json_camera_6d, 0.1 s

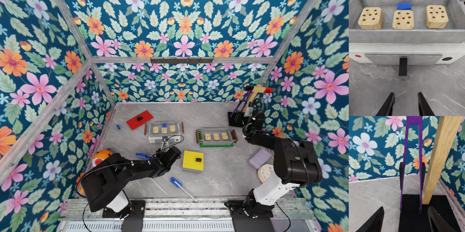R 442 -29 832, 13 -58 80, 99 11 -8, 60. L -56 206 800, -5 -22 97, 100 -3 5, 34. Camera 804, 0 -63 -77
{"right": {"position": [0.442, -0.029, 0.832], "rotation": [0.039, -0.805, -0.592, 0.990, 0.111, -0.085], "gripper": 0.060}, "left": {"position": [-0.056, 0.206, 0.800], "rotation": [-0.019, -0.975, -0.221, 0.998, -0.030, 0.047], "gripper": 0.034}}

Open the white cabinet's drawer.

{"right": {"position": [0.447, -0.047, 0.825], "rotation": [0.028, -0.757, -0.653, 0.986, 0.127, -0.106], "gripper": 0.061}, "left": {"position": [-0.063, 0.202, 0.800], "rotation": [-0.036, -0.963, -0.269, 0.998, -0.047, 0.037], "gripper": 0.034}}
